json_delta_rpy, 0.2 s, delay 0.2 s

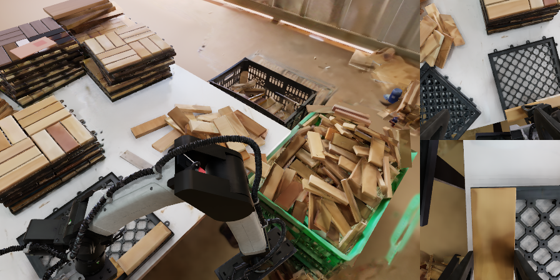R 155 130 61, -8 31 -95, 97 23 0, 44. L 275 266 303, 45 -3 -89, -2 -100 2, 94. Camera -124 -1 727, 55 -37 -74, -55 -83 0

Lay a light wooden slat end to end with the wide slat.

{"right": {"position": {"x": 0.3, "y": -0.8, "z": -5.5}, "grip": 0.32}}
